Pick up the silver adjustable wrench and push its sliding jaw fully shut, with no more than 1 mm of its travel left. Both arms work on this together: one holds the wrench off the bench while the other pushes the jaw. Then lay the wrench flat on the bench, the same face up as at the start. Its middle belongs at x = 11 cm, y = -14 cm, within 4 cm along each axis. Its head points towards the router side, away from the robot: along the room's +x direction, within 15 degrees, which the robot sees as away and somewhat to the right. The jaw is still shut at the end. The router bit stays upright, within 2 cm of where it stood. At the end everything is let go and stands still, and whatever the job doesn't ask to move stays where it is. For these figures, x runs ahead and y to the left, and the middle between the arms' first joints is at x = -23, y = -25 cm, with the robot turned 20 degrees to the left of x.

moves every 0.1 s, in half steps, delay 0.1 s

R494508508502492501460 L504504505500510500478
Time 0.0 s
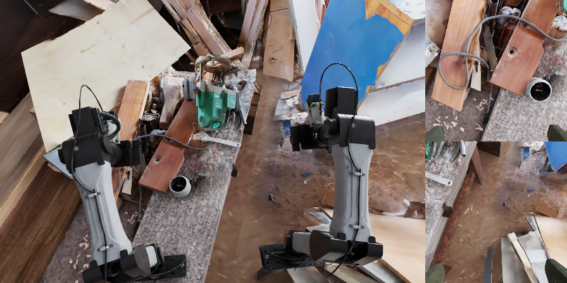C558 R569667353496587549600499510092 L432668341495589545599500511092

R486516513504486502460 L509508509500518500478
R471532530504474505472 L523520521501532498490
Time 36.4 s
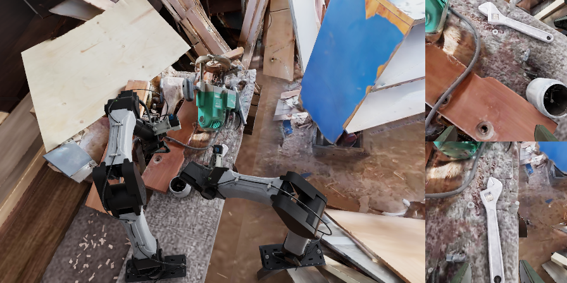C558 R503720354515569571598497482044 L457701371547587511526498403069

R487468507507500508500
R487468507507500508500
R487468507507500508500
R487468507507500508500
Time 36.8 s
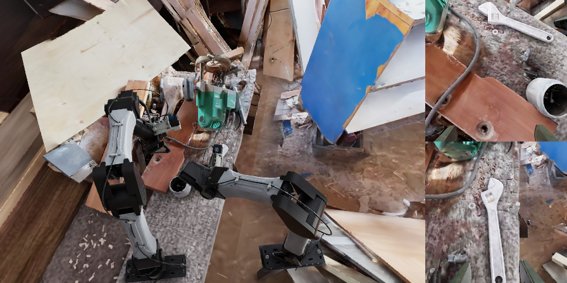C558 R502720355515569571598498482044 L457701371547587511526498403069

done
